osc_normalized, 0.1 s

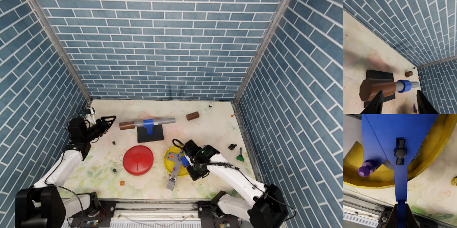R 143 -200 97, 3 0 -100, 47 -88 2, 9. L 381 246 231, 83 -48 -27, -5 -54 84, 45. Camera -108 -59 899, 63 -1 -78, 0 -100 2

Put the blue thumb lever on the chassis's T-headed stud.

[0.016, -0.019, 0.001, -0.006, 0.000, 0.088, 1.00, 0.000, 0.000, 0.000, 0.000, 0.000, 0.000, -0.01]
